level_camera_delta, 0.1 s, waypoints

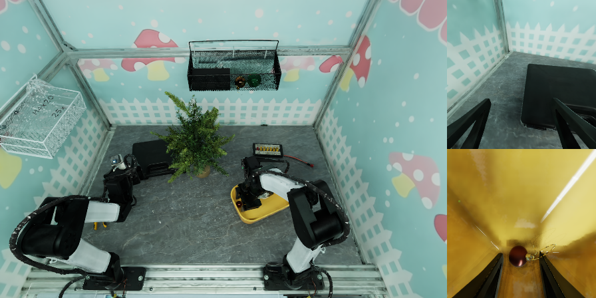R 73 842 388, -34 94 0, 32 12 -94, 51. L -411 762 511, -33 27 90, 94 0 34, 91. Camera 873, 0 78 63, 100 0 0

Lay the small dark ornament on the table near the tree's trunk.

R498506502500499498469 L500500500
